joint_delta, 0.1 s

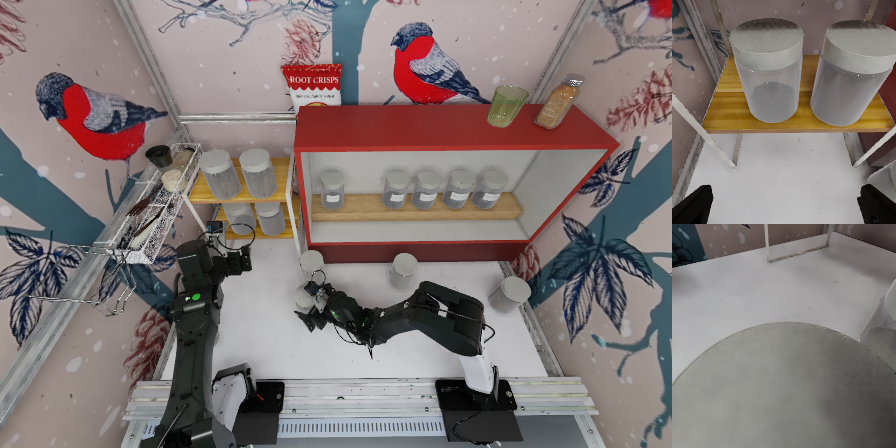R joints 64 118 53 43 8 3, 248 155 71, 52 76 -39, 83 -56 1, 91. L joints 16 52 44 -19 14 7, 321 354 256, 90 0 -44, 0 -100 0, 92. Camera -123 66 883, 65 0 -76, -1 -100 0

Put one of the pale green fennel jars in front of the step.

R498503496495501503495
